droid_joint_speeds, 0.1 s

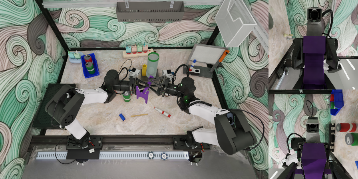R joints 20 72 23 48 -50 89, 262 -73 227, 34 94 0, 1 0 -100, 59. L joints -37 95 42 52 58 -89, 240 -49 226, -7 -100 0, 0 0 100, 28. Camera -157 2 876, 51 2 -86, 0 -100 -2

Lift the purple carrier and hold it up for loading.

[0.02, 0.01, 0.00, 0.02, 0.03, -0.03, 0.43, 0.00, 0.00, 0.00, 0.00, 0.00, 0.00, 1.00]
